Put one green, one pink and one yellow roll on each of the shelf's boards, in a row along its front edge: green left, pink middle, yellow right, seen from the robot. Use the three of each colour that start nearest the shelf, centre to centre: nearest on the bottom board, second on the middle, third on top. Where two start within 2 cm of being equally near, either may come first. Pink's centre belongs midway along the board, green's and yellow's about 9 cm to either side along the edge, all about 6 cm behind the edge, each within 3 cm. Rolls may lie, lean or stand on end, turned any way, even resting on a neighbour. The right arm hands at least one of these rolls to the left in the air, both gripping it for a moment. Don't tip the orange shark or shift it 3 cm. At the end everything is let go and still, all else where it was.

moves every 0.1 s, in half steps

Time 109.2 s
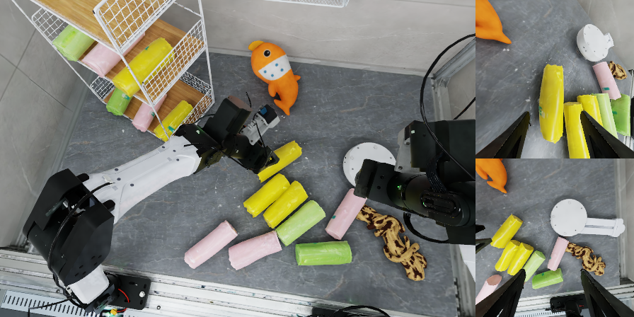C572 R573630281510594532594501467079 L523664310571570508549459423070

L502504501
hold
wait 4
L509518501500504500500
L515538503500508500500
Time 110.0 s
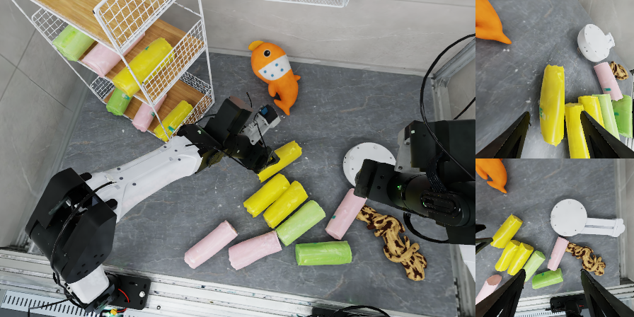C572 R573630281510594532594501467079 L524665311571570509549459423070

L523552498499508502500
L525556490499506502500
L525542487501506498500
L525530490
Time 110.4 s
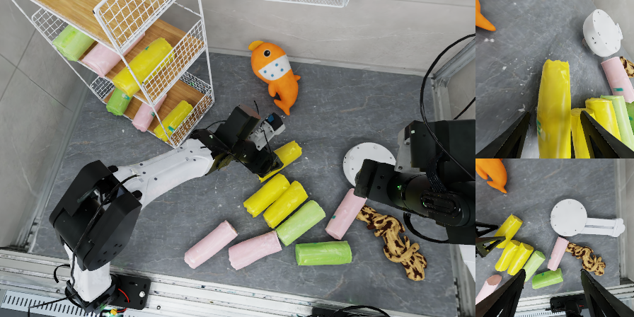C572 R573630281510594532594501467079 L528674310570571506548459422070

L518524495
L512528496
L504524498499500502495
L498522496497498501495
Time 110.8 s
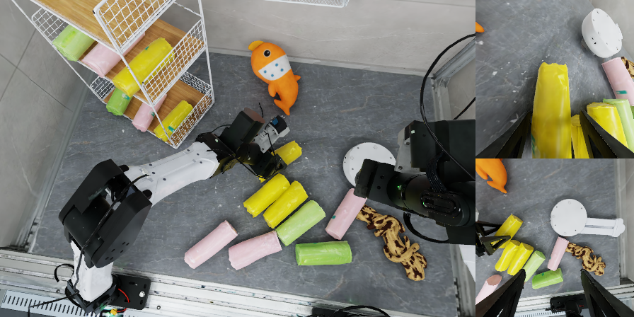C572 R573630281510594532594501467079 L531676309571570506546459421066

L495516497497498501490
L494510498499498502490
L493512496498500503490
L492514495498500503490
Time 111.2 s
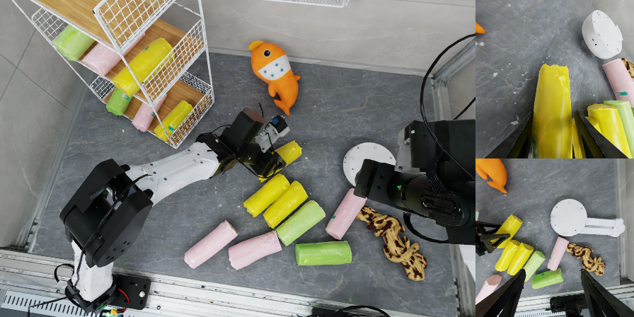C572 R573630281510594532594501467079 L531676310572569507547459421052

L492514495498500503490
L493514493496500502490
L489492495496500502490
L486470496498500503490
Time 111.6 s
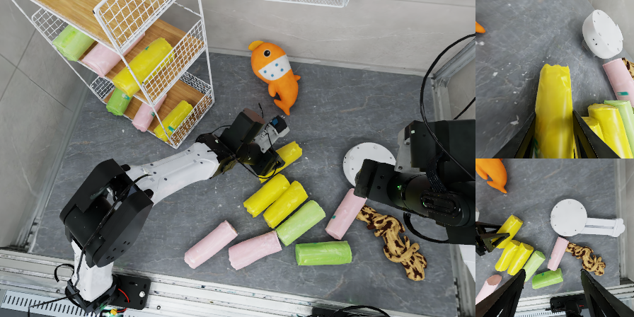C572 R573630281510594532594501467079 L531676310572569507547460421045

L472436499498500503490
L461402501498502503495
L453386506499502502495
L457374515502502497495
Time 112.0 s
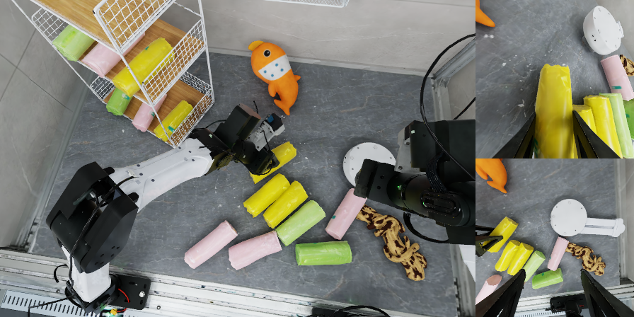C572 R573630281510594532594501467079 L525671309568573505549459423045

L474394514505502492505
L490418505505504492500
L499442497505506492500
L504448498504506493500
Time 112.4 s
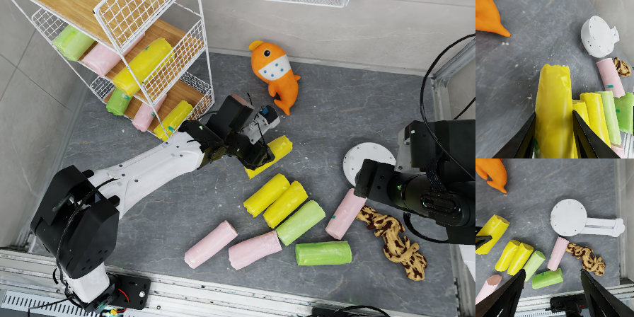C572 R573630281510594532594501467079 L522666310568574505550459424045

L506446502507506490500
L508444503507506490500
L508446505507504490500
L506454506507502490500
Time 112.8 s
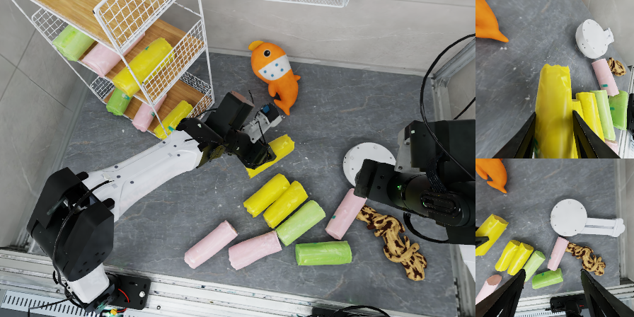C572 R573630281510594532594501467079 L523661310570572505548459422045

L504472505504500493500
L499494502
L498508503
L498510503
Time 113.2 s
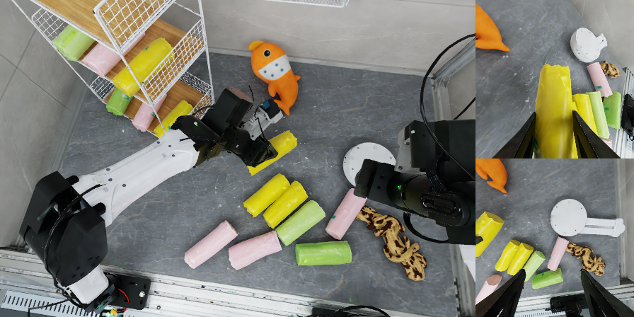C572 R573630281510594532594501467079 L523658310571570506546459421045

L499510502
L500510500
L500510500
L500510500
L500510500
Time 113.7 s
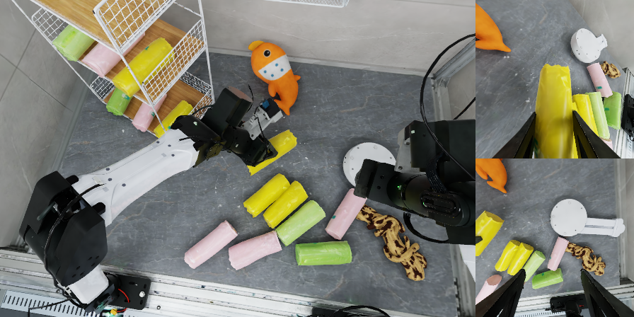C572 R573630281510594532594501467079 L523658311572570506546459421045

L500510500
L498510499
L498512499
L482500491497500505507
L468488484497500508500
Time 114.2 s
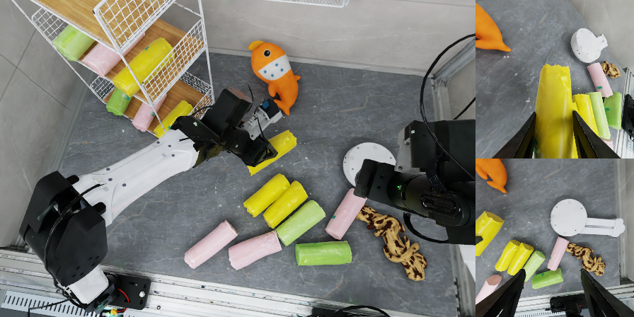C572 R573630281510594532594501467079 L523658310571570506547459422045

L445464474499498509500
L426434467502498508500
L410396463506498506500
L398376463509496504500
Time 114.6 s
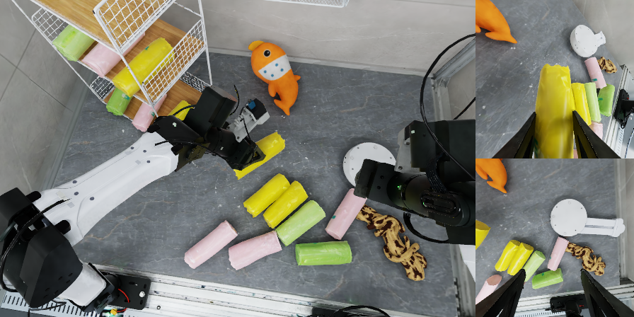C572 R573630281510594532594501467079 L515652307569572506549459423045

L390374457509496504500
L382384450507496507500
L383392448506496509500
L383396448505494508500
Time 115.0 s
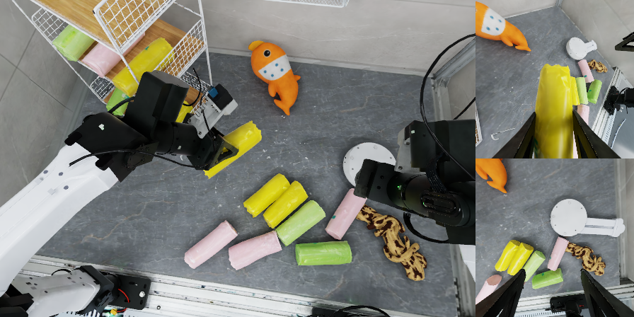C572 R573630281510594532594501467079 L496629302570570516552465422045

L387390451507494504500
L387378453512494500500
L392370454515494495500
L393370452516494494500
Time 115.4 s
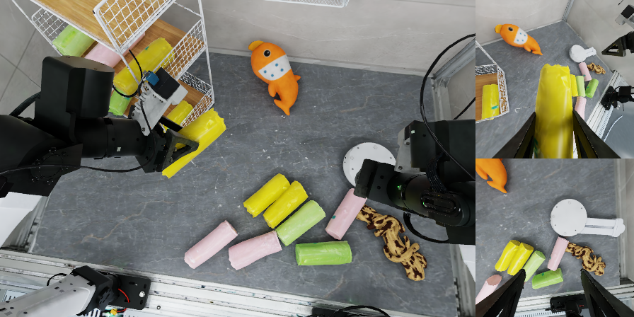C572 R573630281510594532594501467079 L478610299569567527558471424045

L393376455520492491500
L394380458521490490500
L391384465526486489500
L393382474530484486500
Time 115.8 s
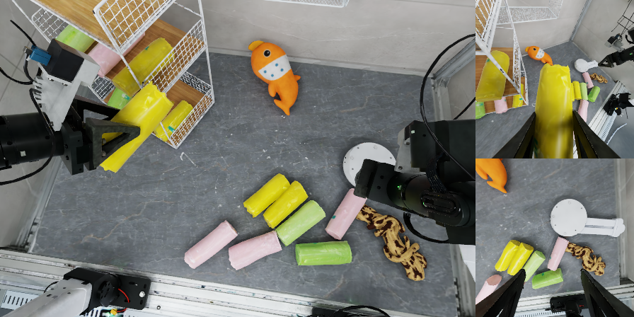C572 R573630281510594532594501467079 L459590299568557546566478429045

L398384491534484488500
L406386509537484491500
L425396535537488495500
L440410559534492498500
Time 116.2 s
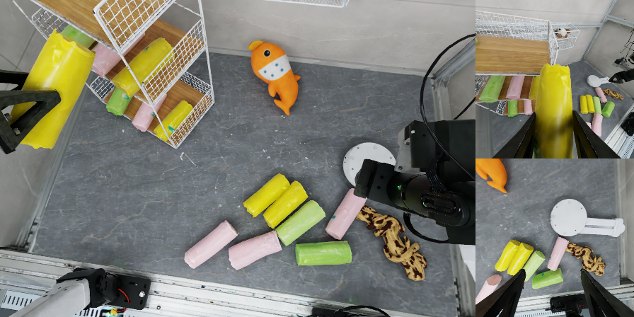C572 R573630281510594532594501467079 L442573302562544565576488436045

L462424588529496500500
L475424608531498501500
L493432614528498501500
L502438611526496500500
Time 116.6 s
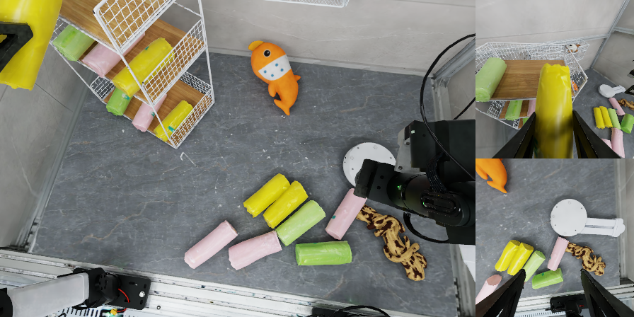C572 R573630281510594532594501467079 L436564319560536572578496437045

L528452601521496501500
L548462595519496500500
L559480581514496500500
L556498572513496499500
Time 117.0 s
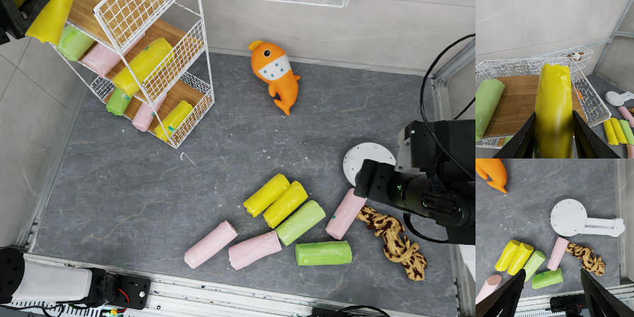C572 R573630281510594532594501467079 L445561336561531573577501436045

L541508555510496499500
L531518544507498500500
L521520537506496499500
L522518533506498499500
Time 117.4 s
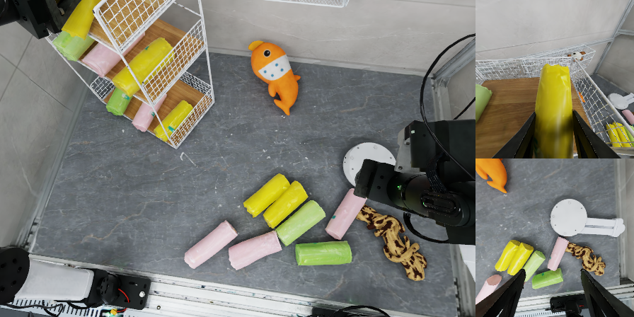C572 R573630281510594532594501467079 L450566342562530573576500435045

L521518526504498500500
L524524522
L521530519
L515536514493496503500
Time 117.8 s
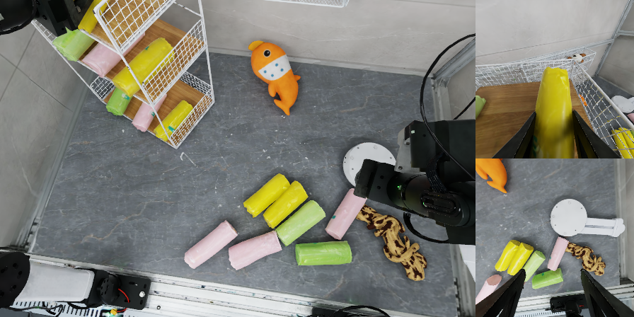C572 R573630281510594532594501467079 L453567345563527573575503434045

L509536508489496502514
L507536504486498503500
L504534500487498501495
L504526500490498501494
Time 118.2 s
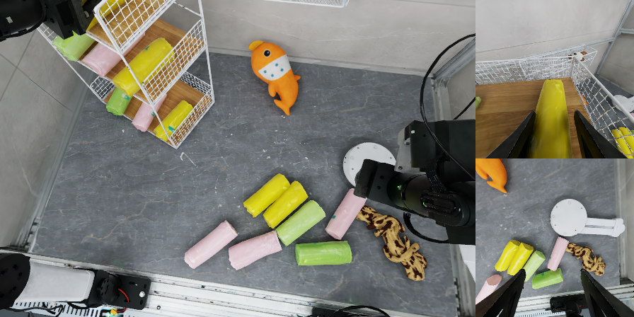C572 R573630281510594532594501467079 L454570346562529573576502435051

L503524502490498501517
L503512499494498501521
L504508498494498501509
L504508498
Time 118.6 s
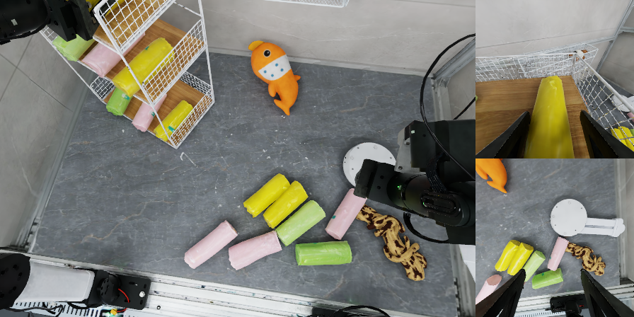C572 R573630281510594532594501467079 L454571346562530573576501435069

L504508498
L501506498
hold
hold
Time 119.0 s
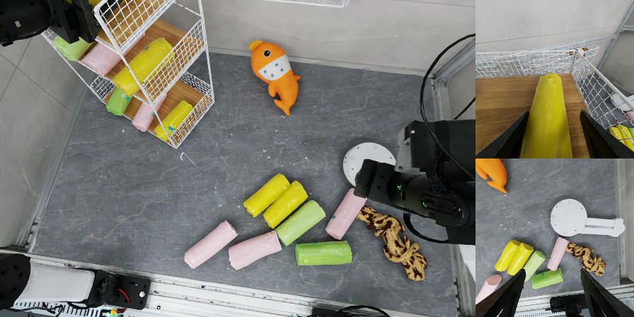C572 R573630281510594532594501467079 L454572346561532572576500435069

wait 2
L500496500
L500496500
L500496500
hold
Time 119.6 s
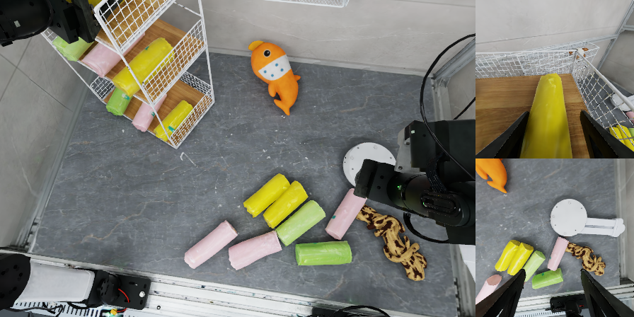C572 R573630281510594532594501467079 L454572346561532572576500435069

hold
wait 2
L493502481496504500500
L486502460493508500500
L470490433490510501500
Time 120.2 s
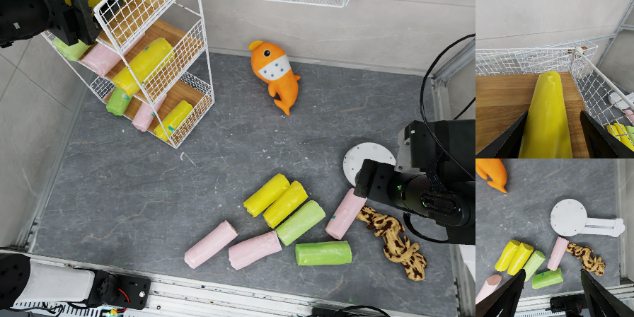C572 R573630281510594532594501467079 L454574344562534570575498434069

L453474410493510500500
L440448397500506500500
L438434393507506500500
L451446406509502504500
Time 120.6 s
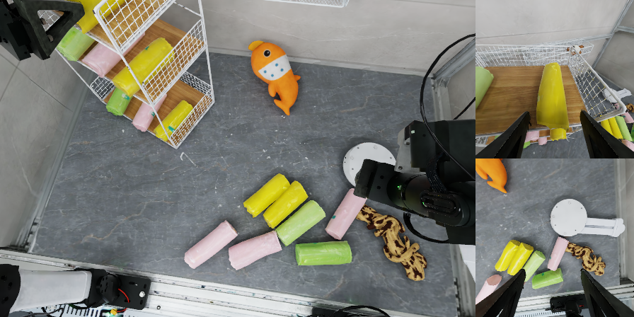C572 R573630281510594532594501467079 L443567333562534571576497435069

L462470423507500507500
L486512429500498512500
L500542433494496513500
L517576423486492517505
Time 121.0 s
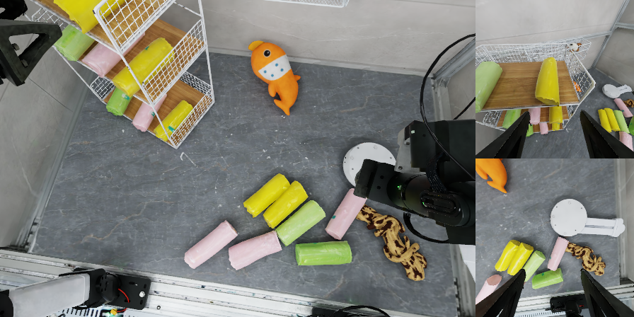C572 R573630281510594532594501467079 L440568323559537572578500437070

L528588416483490520505
L540596409483488522500
L541600410483486522500
L542608413481484519500
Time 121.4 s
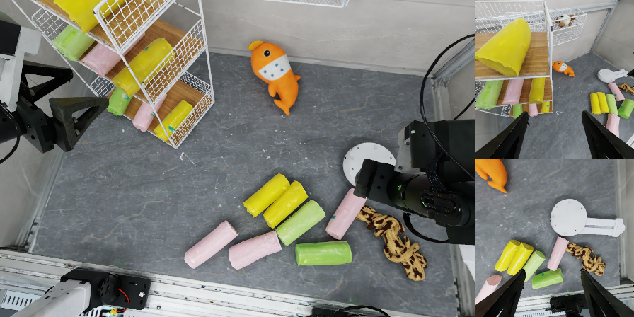C572 R573630281510594532594501467079 L451585306555552566577500436074

L540606419482484517500
L539602428483484515500
L540596431487484513500
L538592434489486510500
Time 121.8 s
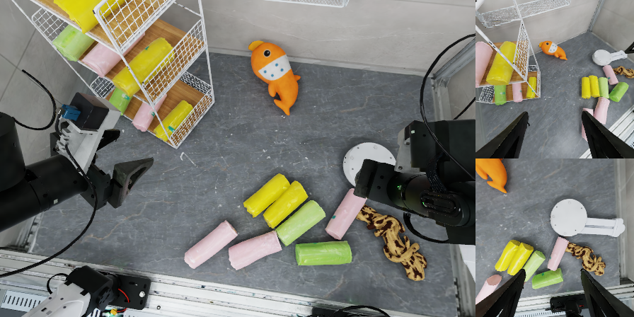C572 R573630281510594532594501467079 L460600291551563559575500434074

L537590436491488506500
L533590434495490504500
L535594432497494501500
L528602430498494496500
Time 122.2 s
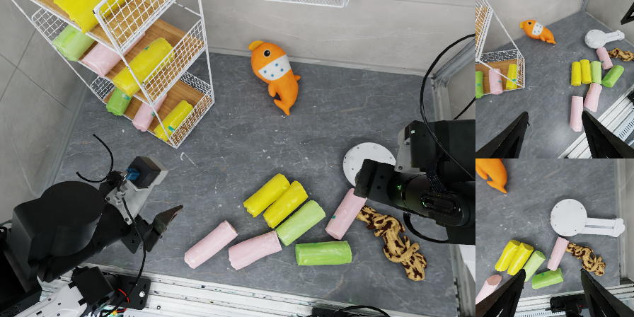C572 R573630281510594532594501467079 L470620274550571550571499429074

L523604434499492494500
L522606436498490492500
L526606438499490490500
L527606439499492487500
